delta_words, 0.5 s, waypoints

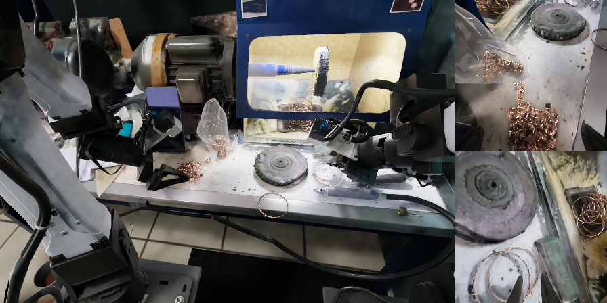R 194 389 353, -34 72 60, 44 -44 78, 15. L -141 390 371, 79 58 21, 25 1 -97, 92. Camera 430, -6 70 71, 100 9 0

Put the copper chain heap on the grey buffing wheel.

R right 0 tipaway 0 close 1 L right 9 down 27 near 2 tipnear 2 ccw 1 tipright 1 close 5
